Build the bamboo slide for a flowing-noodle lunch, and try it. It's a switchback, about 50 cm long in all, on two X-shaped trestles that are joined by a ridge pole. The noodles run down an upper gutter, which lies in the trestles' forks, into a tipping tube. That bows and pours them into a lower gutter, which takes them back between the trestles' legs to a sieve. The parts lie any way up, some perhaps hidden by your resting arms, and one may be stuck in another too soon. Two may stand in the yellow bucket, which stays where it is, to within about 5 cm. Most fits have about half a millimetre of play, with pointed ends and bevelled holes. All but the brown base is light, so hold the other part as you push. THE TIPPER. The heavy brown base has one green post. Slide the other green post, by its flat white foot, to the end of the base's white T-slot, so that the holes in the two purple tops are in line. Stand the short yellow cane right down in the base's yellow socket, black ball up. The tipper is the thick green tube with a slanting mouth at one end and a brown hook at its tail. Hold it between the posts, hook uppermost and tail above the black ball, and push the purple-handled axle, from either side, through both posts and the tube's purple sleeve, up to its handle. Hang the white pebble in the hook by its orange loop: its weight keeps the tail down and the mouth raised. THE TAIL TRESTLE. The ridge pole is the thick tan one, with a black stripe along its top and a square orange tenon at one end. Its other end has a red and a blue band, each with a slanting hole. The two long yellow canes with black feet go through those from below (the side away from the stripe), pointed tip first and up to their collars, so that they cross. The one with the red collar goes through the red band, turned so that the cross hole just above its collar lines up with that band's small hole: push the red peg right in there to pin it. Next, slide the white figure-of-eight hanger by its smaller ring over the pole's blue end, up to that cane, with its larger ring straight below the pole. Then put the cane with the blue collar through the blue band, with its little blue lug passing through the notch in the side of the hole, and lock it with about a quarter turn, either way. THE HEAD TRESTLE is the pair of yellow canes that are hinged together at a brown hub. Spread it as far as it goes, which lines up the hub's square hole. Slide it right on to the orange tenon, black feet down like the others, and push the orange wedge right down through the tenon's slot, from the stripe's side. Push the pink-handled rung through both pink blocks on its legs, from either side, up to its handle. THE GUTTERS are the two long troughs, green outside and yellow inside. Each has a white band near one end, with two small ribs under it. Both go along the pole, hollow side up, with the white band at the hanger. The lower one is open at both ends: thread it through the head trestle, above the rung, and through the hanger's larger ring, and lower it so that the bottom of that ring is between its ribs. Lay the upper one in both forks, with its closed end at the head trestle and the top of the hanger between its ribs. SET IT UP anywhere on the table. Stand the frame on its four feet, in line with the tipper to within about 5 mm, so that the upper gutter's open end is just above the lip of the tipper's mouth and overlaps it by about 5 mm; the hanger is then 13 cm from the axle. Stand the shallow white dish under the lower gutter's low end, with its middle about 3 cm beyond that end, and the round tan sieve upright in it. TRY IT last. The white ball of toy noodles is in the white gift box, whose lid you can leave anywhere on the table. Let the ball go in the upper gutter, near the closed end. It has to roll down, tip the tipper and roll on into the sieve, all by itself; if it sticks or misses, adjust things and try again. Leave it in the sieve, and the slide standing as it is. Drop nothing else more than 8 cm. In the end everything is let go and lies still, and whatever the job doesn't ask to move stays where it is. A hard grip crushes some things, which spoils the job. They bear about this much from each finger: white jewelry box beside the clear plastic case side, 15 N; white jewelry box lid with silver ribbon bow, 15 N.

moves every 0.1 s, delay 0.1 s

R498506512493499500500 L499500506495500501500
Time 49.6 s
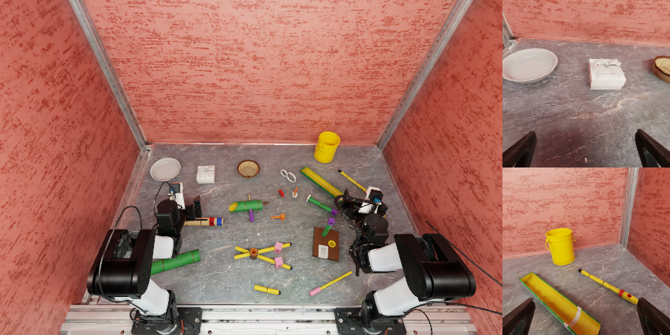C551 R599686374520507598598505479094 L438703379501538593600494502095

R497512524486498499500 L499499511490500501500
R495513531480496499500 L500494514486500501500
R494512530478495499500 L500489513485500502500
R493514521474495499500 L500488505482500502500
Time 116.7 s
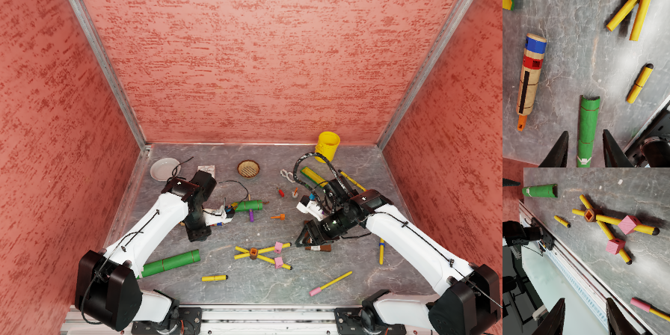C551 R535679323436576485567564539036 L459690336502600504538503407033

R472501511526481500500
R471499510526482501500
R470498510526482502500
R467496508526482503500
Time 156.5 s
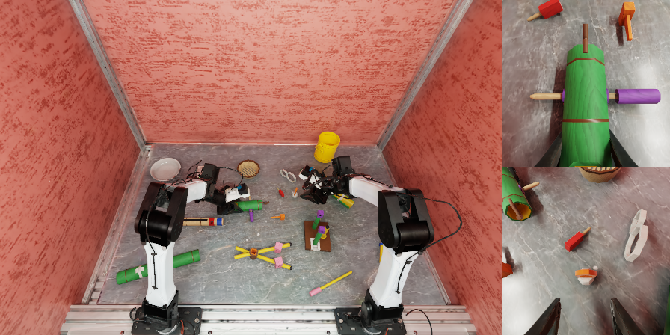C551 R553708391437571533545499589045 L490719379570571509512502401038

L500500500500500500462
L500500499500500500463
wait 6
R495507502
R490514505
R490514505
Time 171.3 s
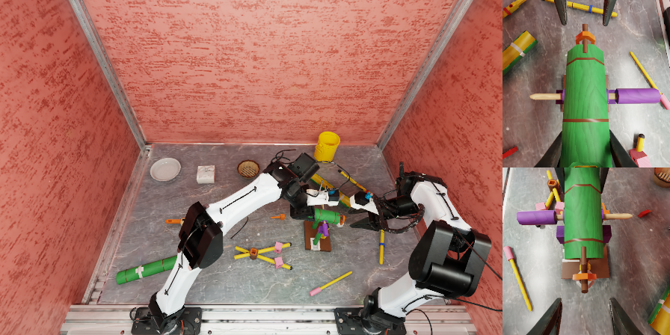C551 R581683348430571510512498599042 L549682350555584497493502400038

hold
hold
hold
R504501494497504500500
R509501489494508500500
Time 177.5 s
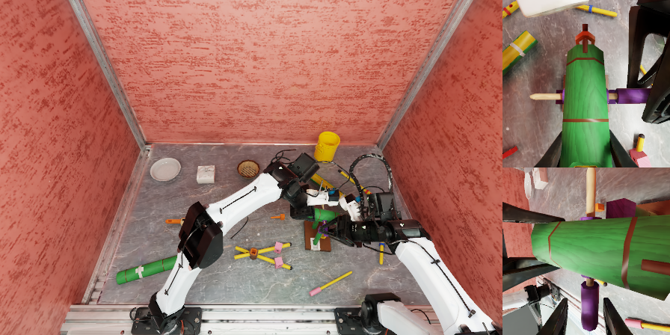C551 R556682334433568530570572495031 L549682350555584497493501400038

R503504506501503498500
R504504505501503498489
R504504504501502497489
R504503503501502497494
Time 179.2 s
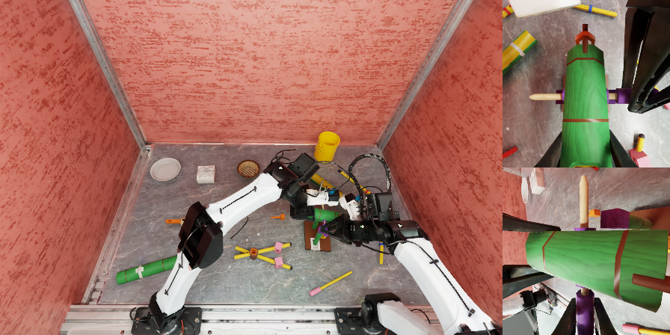C551 R557683336435569532571570494014 L549682350555584497493501400038

R500500499500500500487
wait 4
R500500498
R500500496499500501490
R500500494
R499500492
R499500492
R499500491
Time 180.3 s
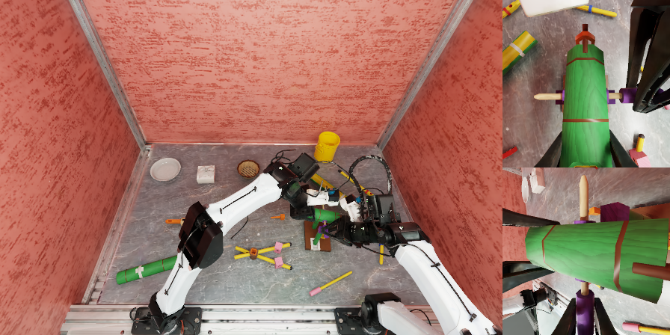C551 R557683334435569532571570494014 L550682350555584497493501400038

R499500491
R499500492
R499500492
R499500492
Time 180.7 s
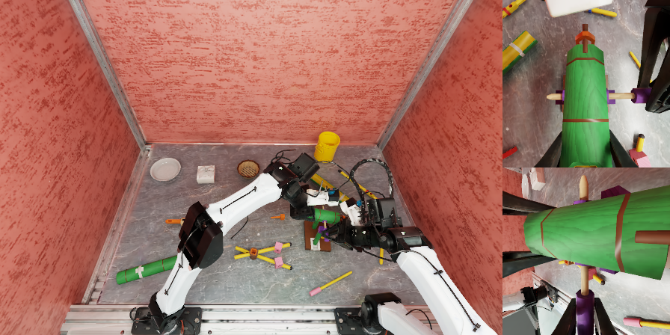C551 R557683332435569532571570494014 L550682350555584497493501400038

R499500492
R499500492
R499500492
R499500493
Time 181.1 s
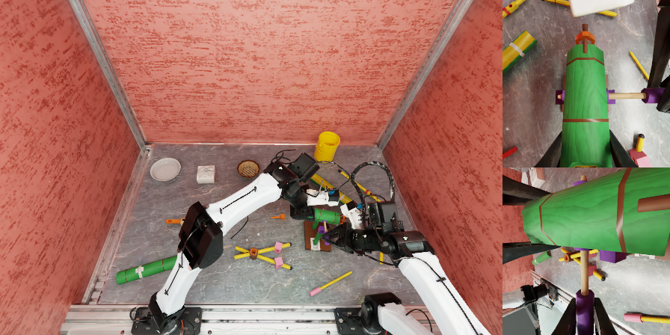C551 R556683329435569532571570493014 L550682350555584497493501400038

R499500493
R499500493
R499500493
R499500492
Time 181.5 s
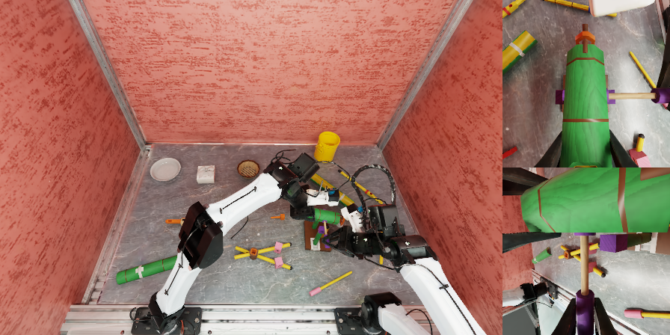C551 R556683326435569532571570493014 L549682350555584497493501400038

R499500492
R499500493
R499500493
R499500493
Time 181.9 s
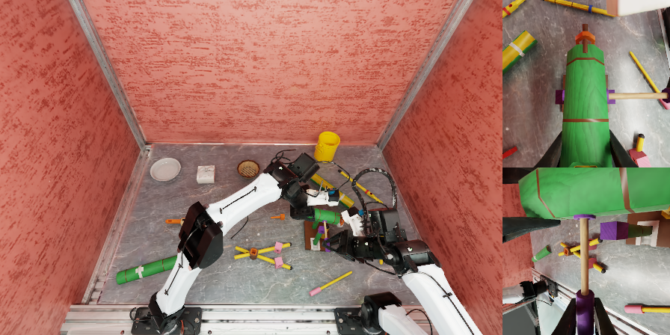C551 R556683324435569532571570493014 L549682350555584497493501400038

R499500493
R499500493
R499500493
R499499494
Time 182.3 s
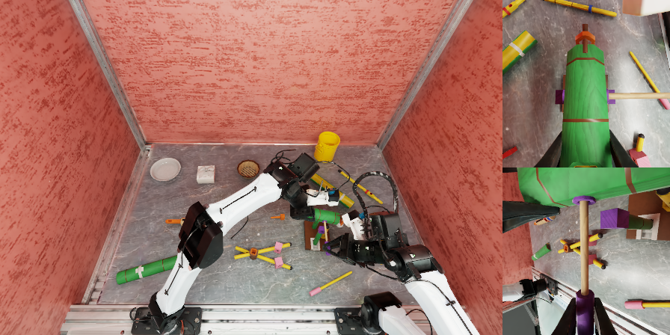C551 R556683321435569532571570493014 L549682350555584497493501400038

R499499494
R499499494
R499499495
R499499494
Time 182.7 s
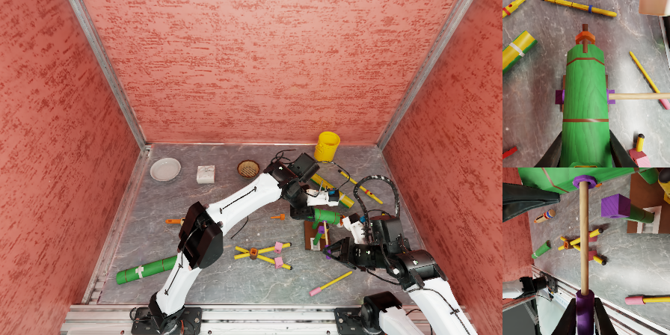C551 R555683318435568532571570494014 L549682350555584497493501400038

R500499494
R500500494
R500500494
R500501494
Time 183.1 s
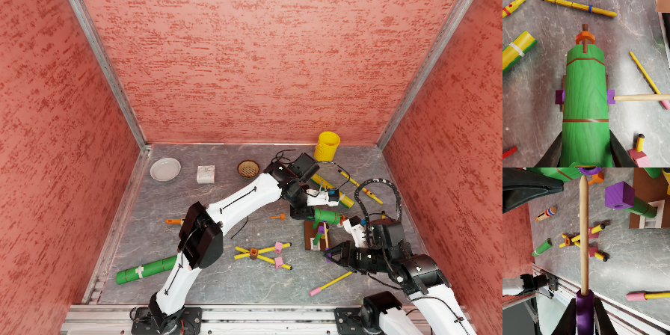C551 R555682315434568532570571495014 L549682350555584497493501400038

R501501494
R501501497
hold
hold
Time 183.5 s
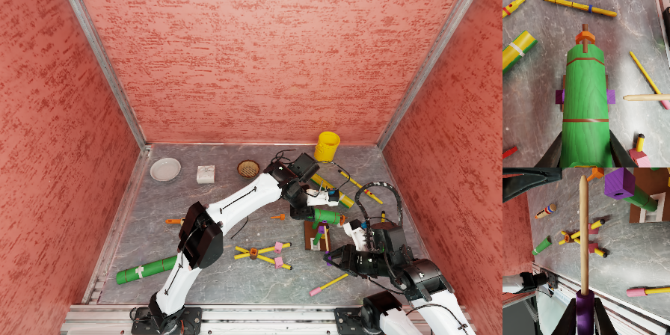C551 R555682314434568532570571495014 L549682350555584497493501400038

R501500502
R501500502
R501499502
R500499502
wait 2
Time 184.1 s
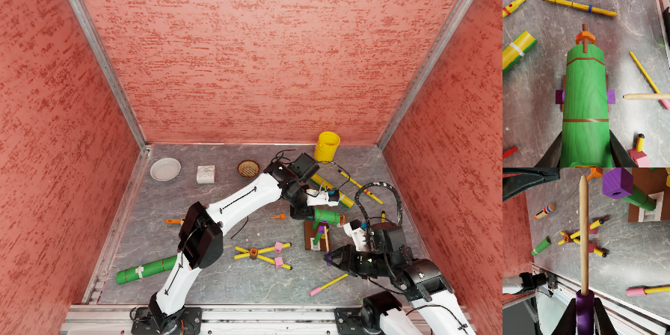C551 R555683314435569532571570494014 L549682350555584497493501400038

hold
hold
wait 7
R497499488501494502490
R494499475501489504490
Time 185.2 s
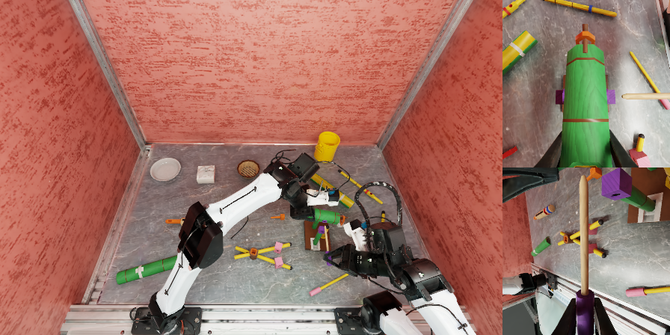C551 R555683314435569532571570494014 L550682350555584497493501400038

R493511468500488503490
R494523467498490502490
R497525474496494500490
R501522489496501499490
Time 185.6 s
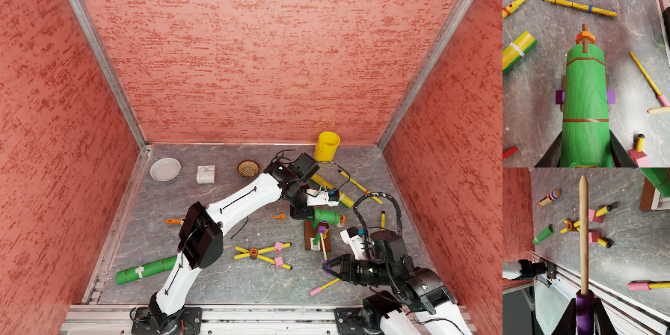C551 R553686306429566526569572503014 L550682350555584497493501400038

R503518501497506498490
R504518508498508498490
R504514512499509498490
R503508513501508499490
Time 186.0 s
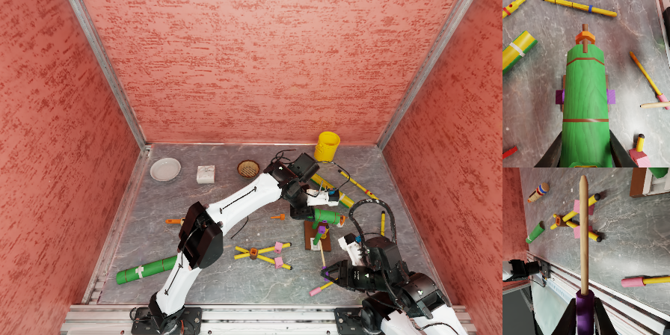C551 R554692306433568528571571497014 L550682350555584497493501400038

R502504513501506500490
R502503512501504500490
R502503511
R502504510
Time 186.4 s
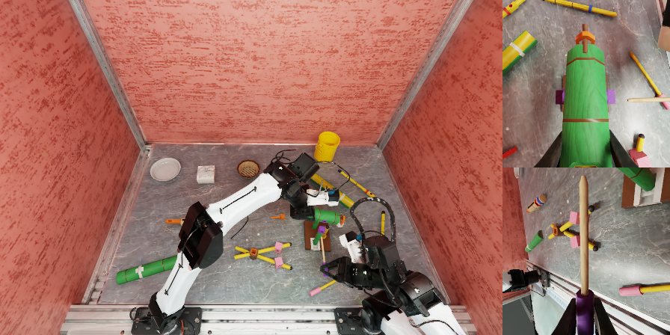C551 R554692309434568531570571494014 L550682350555584497493501400038

R501503508501500500490
R500502505
R499501501
R498501499
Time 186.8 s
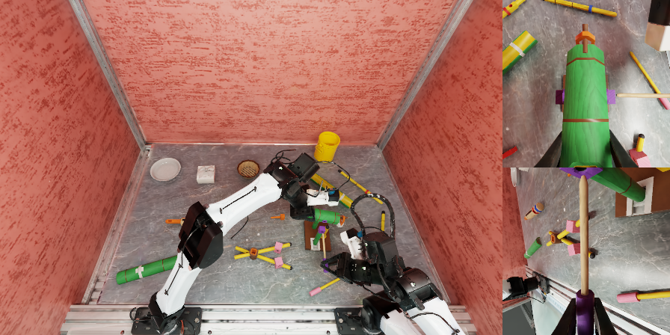C551 R555693312436569533571570491014 L550682350555584497493501400038

R498501498
R498502498
R499502498
R499502498
hold
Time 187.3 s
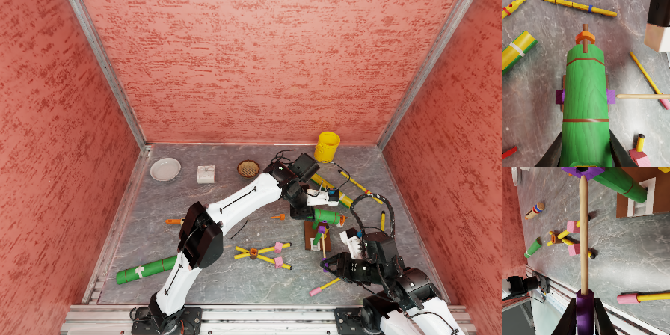C551 R555693312435569533571570493014 L550682350555584497493501400038

hold
hold
hold
hold
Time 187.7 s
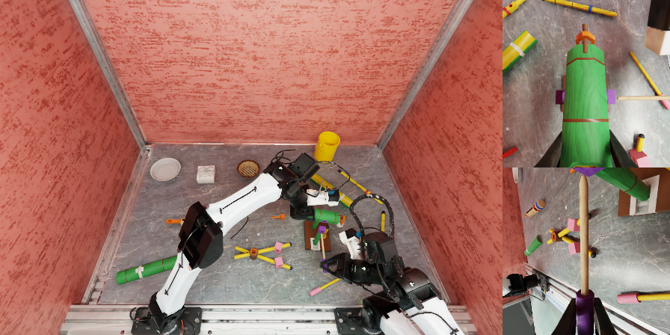C551 R554693312434568532571571494014 L550682350555584497493501400038

L500503500504501499490
L500506501508502499490
L499505501508502499490
L500495500509503498490
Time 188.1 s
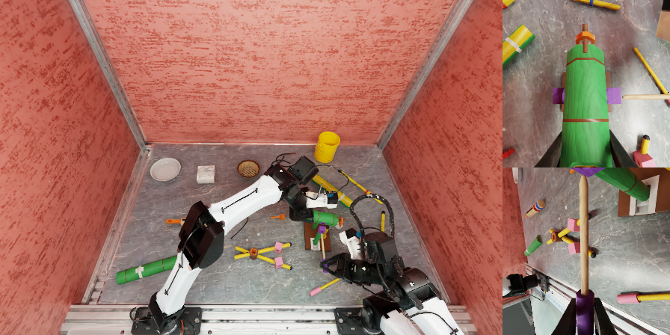C551 R554693312434568532571571494014 L549687351553585498493502400038

L502487501510503496490
L501484500508502496490
L501485500507501496490
L501487500505501496490
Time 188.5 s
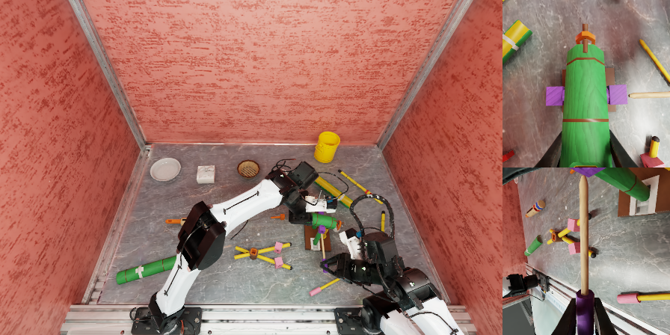C551 R554693312434568532570571494014 L549690351552585501491506401038

L500486500505501496490
L499485500504501497490
L499483500504501497490
L499482500504501497490
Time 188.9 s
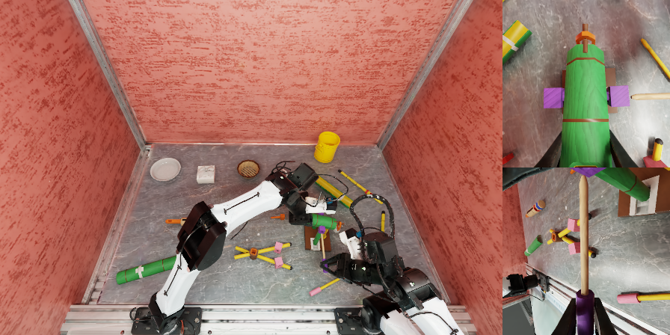C551 R554693312434568532570571494014 L549692351553585501490507401038

L499482500504501497490
L499482500504500497490
L499483500504500497490
L500487500503500497490
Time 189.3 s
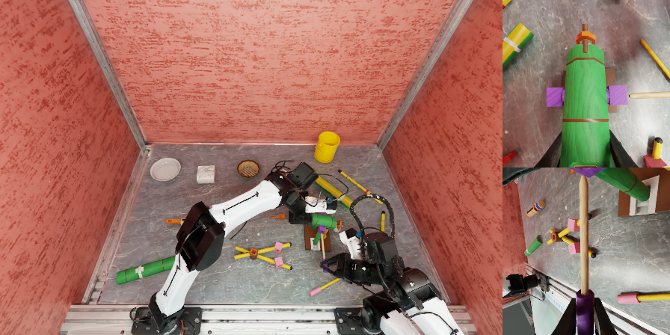C551 R554693312434568532570571494014 L549689351554584502490509401038

L501494500
L501502499
L500507499
L499507498
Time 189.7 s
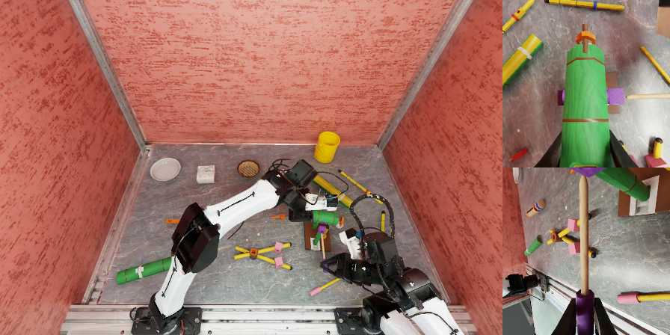C551 R554693312434568532570571494014 L550686351556582505490513401038

L500505499
L500505499
L500504499
L500504499
L500504499
L500503499
L500503499
L500503499
L501502500
L501502500
hold
L500502500
hold
L500504501
L499505503
L499506503
L499506503
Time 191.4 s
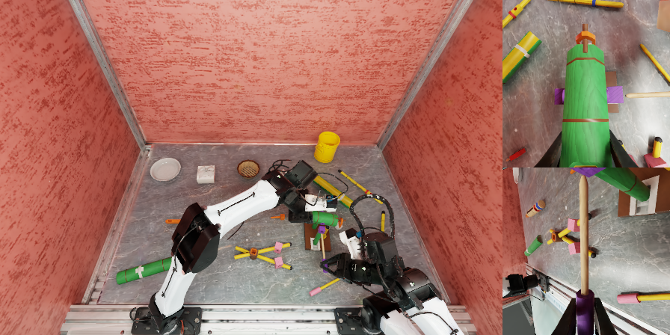C551 R554693312434568532570571494014 L549686351556583505490512401038

L500506500
L500505498
L500505498
L501502498
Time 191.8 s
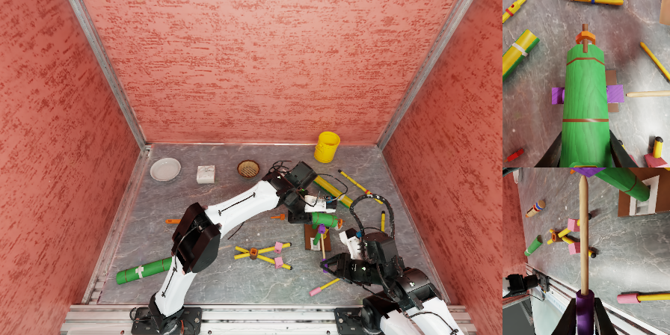C551 R554693312434568532570571494014 L549688351555583504490512401038

L502501499
L501502500
L500504501
L500504501
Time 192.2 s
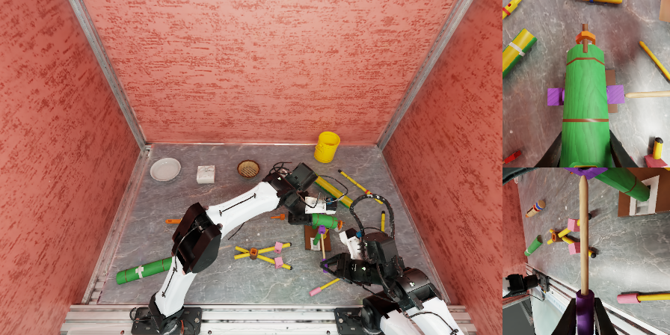C551 R554693312434568532570571494014 L549689350555583504489511401038

L501502501
L501499502
hold
hold
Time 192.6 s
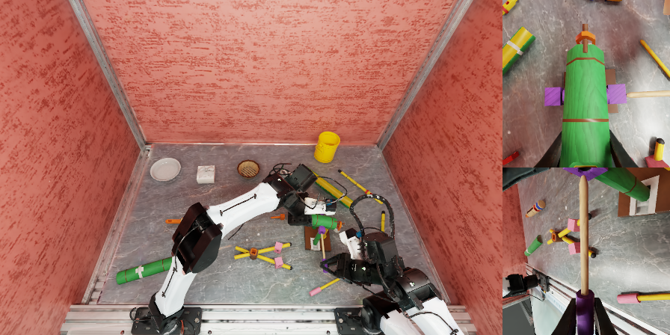C551 R554693312434568532570571494014 L549690350555583504489511401038

hold
L499501502498498500490
L498503503496498500490
L498505503494497500490
L499507502493498501490
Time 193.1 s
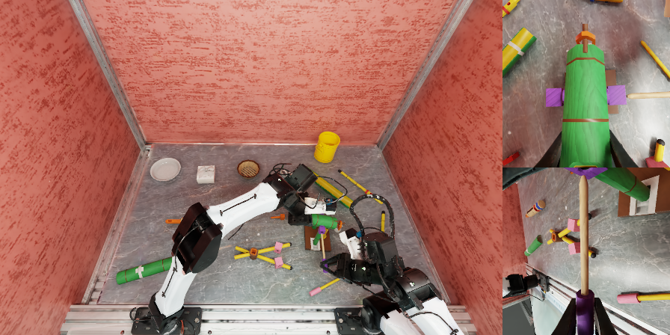C551 R554693312434568532570571494014 L549690350555583504490511401038

L499508502492497501490
L498506503491497501490
L498501502493498500490
L498498502495498500490
